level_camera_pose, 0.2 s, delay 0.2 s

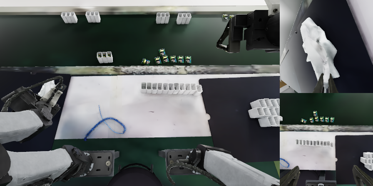R 237 248 225, -4 89 46, 100 2 4, 93. L -402 561 183, -46 73 51, 65 67 -36, 8. Camera 602, 1 93 38, 100 -1 0
R559562306496589546600502504093 L399640296454573551565567464008

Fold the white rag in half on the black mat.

L397638297449569551563571469000
